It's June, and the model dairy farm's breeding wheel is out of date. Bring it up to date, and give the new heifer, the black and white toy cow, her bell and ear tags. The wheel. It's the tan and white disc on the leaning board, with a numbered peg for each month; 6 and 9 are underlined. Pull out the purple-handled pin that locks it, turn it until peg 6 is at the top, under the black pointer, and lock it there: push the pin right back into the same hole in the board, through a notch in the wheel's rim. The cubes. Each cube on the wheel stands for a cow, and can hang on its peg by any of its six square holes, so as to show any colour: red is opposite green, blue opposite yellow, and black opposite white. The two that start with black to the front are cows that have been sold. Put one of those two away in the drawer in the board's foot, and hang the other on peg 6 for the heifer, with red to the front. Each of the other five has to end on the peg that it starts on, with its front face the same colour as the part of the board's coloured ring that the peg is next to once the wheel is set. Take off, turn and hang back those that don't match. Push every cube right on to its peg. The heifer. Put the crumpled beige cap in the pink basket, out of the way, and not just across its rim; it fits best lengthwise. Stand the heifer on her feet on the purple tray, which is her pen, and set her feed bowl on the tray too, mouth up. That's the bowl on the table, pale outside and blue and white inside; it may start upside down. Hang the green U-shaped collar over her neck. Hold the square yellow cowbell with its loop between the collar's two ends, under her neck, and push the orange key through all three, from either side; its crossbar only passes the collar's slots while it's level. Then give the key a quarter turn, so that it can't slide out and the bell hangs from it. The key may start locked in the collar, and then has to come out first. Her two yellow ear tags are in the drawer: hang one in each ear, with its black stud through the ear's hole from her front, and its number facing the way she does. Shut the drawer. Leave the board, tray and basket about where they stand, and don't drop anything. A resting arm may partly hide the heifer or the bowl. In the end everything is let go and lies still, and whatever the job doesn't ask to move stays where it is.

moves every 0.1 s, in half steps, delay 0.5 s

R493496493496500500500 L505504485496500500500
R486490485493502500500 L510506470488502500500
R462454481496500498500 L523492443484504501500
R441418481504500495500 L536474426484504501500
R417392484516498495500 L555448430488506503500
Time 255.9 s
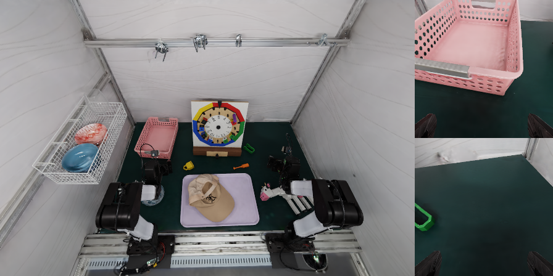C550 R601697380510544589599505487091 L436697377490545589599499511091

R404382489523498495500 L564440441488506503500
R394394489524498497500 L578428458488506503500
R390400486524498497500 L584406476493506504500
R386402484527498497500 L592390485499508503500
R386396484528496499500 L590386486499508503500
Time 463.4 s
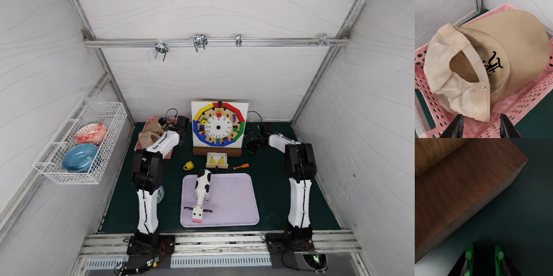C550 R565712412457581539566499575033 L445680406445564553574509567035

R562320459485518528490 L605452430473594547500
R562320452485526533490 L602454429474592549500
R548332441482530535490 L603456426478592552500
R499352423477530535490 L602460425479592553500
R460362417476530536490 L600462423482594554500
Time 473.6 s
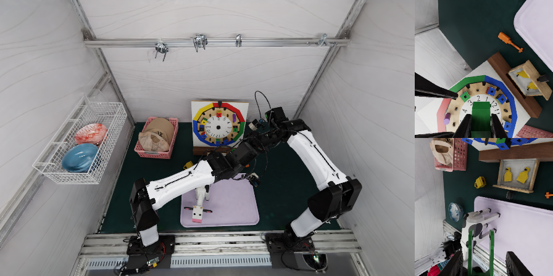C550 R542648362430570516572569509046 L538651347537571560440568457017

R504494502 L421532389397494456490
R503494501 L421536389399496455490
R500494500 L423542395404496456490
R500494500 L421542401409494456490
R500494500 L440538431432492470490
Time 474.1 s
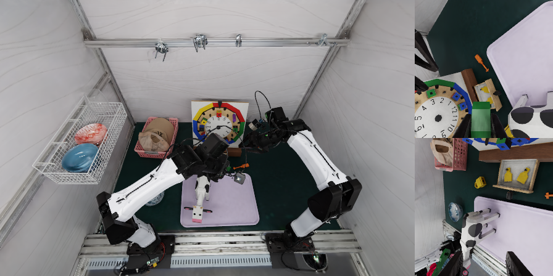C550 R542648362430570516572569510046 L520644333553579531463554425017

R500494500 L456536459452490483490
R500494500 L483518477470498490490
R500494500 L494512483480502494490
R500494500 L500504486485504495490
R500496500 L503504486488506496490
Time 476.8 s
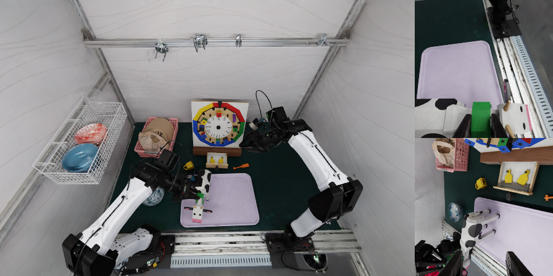C550 R542648362430570517571569512046 L495661313576564489486499401018

L500498504507496503490
L500498504507496503490
L500498504507496503490
L499500506
L499502506
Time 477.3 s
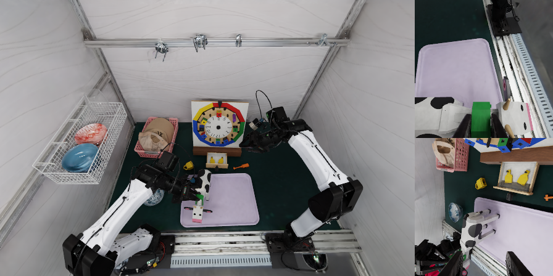C550 R542648362430570517571569512046 L495662312575565489486499401018

hold
hold
hold
hold
hold
L501504502502502499490
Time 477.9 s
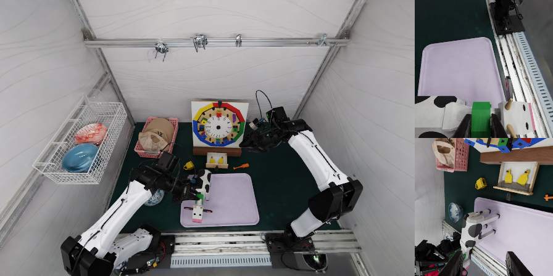C550 R542648362430570517571569512046 L495662313575566492487502401018

L503510505503502498490
L504526507505502497490
L505534508508502497490
L505526508508500497490
L505520508508500497490
L505516508507502496490
L503518505
L503516505
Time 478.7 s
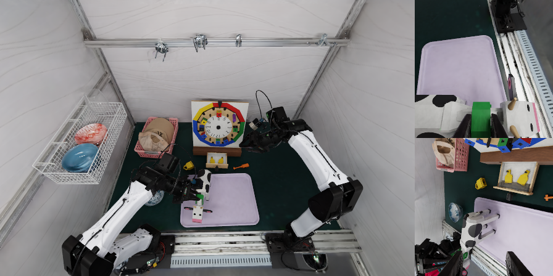C550 R542648362430570517571569512046 L495666313574566492488501401018

L503510505
L503510501502502499490
L501510497500502500490
L499512494497502502490
L500510496
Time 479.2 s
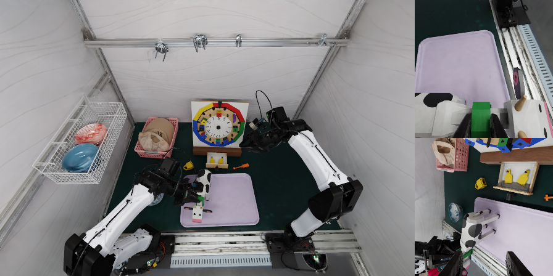C550 R542648362430570517571569512046 L495671313574566493487503401018

L501506497
L501504497
hold
hold
L500502500499500498514
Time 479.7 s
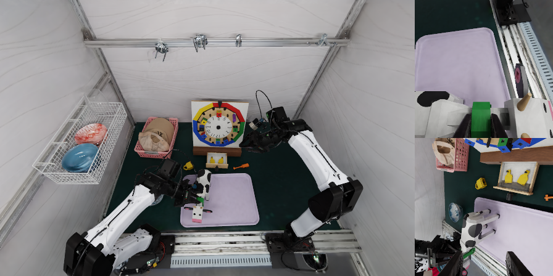C550 R542648362430569517571569512046 L495673313574567492487503401018

L500502500499500498511
L500502500499500498508
hold
hold
hold
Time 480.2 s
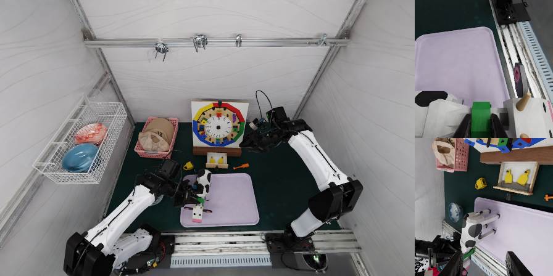C550 R542648362430569517571569512046 L495674313574567492487502401018

L497500499
L494498501
L494498499
L494498499
L494498499
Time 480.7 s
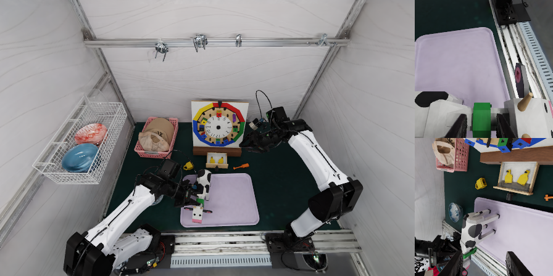C550 R542648362430569517571569512046 L495674313574566492487502401028

L496498500
L496498500
L497498499
hold
hold
